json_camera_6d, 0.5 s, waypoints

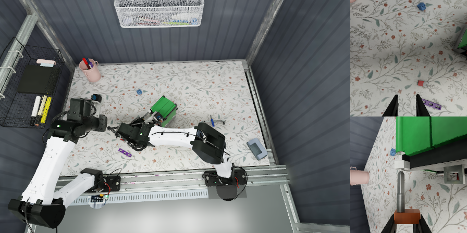R -166 25 928, -14 -39 91, 57 72 40, 27. L -321 15 844, 9 -11 99, 99 15 -7, 22. Camera 965, 0 -46 -89
{"right": {"position": [-0.166, 0.025, 0.928], "rotation": [0.811, -0.572, -0.124, 0.569, 0.719, 0.399], "gripper": 0.027}, "left": {"position": [-0.321, 0.015, 0.844], "rotation": [0.142, -0.982, -0.126, 0.986, 0.152, -0.074], "gripper": 0.022}}

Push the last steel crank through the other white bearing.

{"right": {"position": [-0.162, 0.020, 0.931], "rotation": [0.811, -0.572, -0.123, 0.568, 0.720, 0.398], "gripper": 0.016}, "left": {"position": [-0.321, 0.014, 0.844], "rotation": [0.141, -0.982, -0.121, 0.986, 0.151, -0.073], "gripper": 0.023}}
